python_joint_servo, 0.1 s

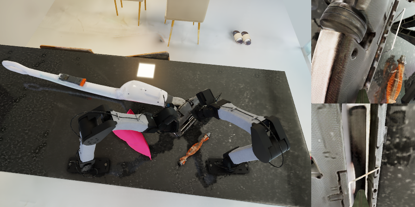R joints 28 82 43 -31 -4 72, 256 -202 58, 28 22 -93, -64 -69 -35, 0. L joints -66 110 64 -2 2 -59, 189 -101 62, 23 -63 -74, -23 -78 59, 0. Camera -198 28 989, 50 -1 -87, 0 -100 1
right.servo_j([0.484, 1.423, 0.747, -0.536, -0.067, 1.253])
right.gripper.move(0.000)
left.servo_j([-1.156, 1.927, 1.124, -0.037, 0.038, -1.021])
left.gripper.move(0.000)

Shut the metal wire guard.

right.servo_j([0.495, 1.433, 0.776, -0.531, -0.050, 1.269])
left.servo_j([-1.155, 1.948, 1.096, -0.059, 0.017, -1.026])
